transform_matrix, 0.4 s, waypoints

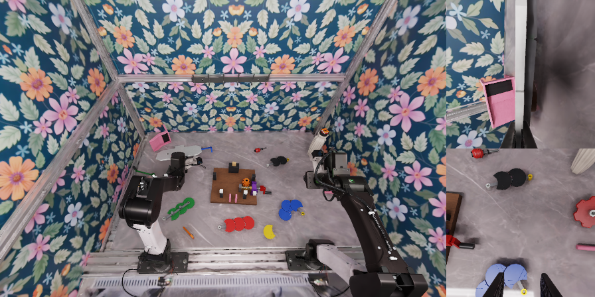R 270 -310 209, 58 0 -82, 1 -100 0, 34. L 471 288 92, 87 17 -45, -45 -8 -89, 6. Camera -119 62 883, 64 -1 -77, -1 -100 0
right matrix: 0.817 0.007 0.577 0.270 0.007 -1.000 0.003 -0.310 0.577 0.001 -0.817 0.209; gripper: 0.034
left matrix: 0.189 -0.446 0.875 0.471 -0.982 -0.083 0.170 0.288 -0.003 -0.891 -0.454 0.092; gripper: 0.006

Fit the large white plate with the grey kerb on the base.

right matrix: 0.816 0.007 0.579 0.270 0.007 -1.000 0.003 -0.310 0.579 0.001 -0.816 0.210; gripper: 0.033
left matrix: 0.239 -0.453 0.859 0.462 -0.946 -0.307 0.101 0.276 0.218 -0.837 -0.502 0.180; gripper: 0.000
